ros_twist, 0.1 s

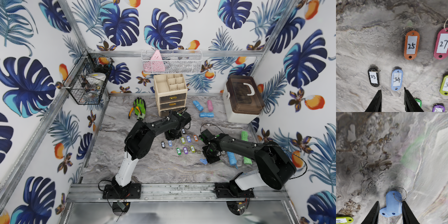R 177 -191 24, 0 1 -100, -95 -31 -1, 32. L 301 41 62, 10 19 -98, 23 -96 -16, 33. Camera -131 62 892, 62 -1 -79, -1 -100 0

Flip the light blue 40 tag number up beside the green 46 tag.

right_twist: {linear: {x: 0.001, y: 0.002, z: 0.004}, angular: {x: 0.00, y: 0.00, z: 0.00}}
right_gripper: {position: 0.032}
left_twist: {linear: {x: 0.000, y: 0.000, z: 0.000}, angular: {x: 0.00, y: 0.00, z: 0.00}}
left_gripper: {position: 0.032}
